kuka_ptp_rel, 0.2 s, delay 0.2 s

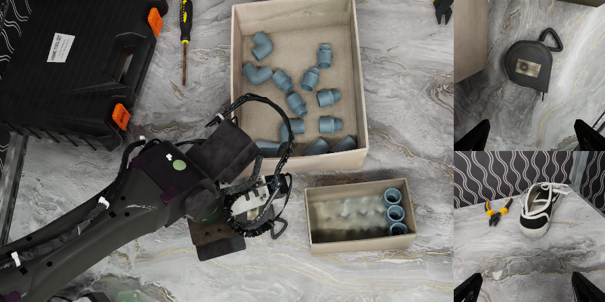R joints -3 89 23 44 5 10, 391 -335 97, 91 -12 -39, -18 -97 -13, 95. L joints -42 82 55 -57 0 31, 188 135 91, 7 -5 -100, -96 -29 -5, 95. Camera -1 -5 868, 35 16 -92, 6 -99 -15

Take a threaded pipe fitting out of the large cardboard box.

L: PTP_REL {A1 1.28, A2 -0.17, A3 -4.39, A4 7.98, A5 3.64, A6 1.15}
L: GRIP(86.0)
